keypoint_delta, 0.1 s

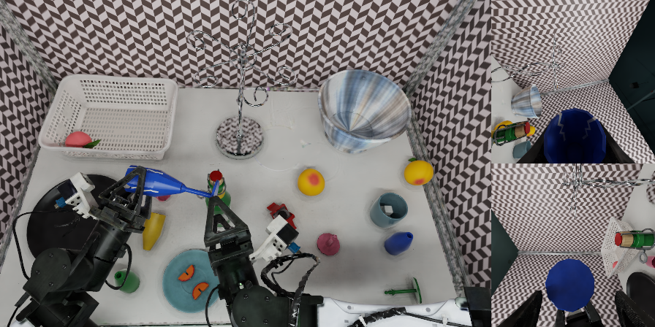R -30 537 204, -32 0 95, 0 100 0, 80. L -159 521 262, 42 -24 87, -2 -97 -26, 47. Camera 851, 3 87 49, 100 -3 0

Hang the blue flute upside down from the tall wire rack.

R495494512509502500503492501 L500500500501543511499457489
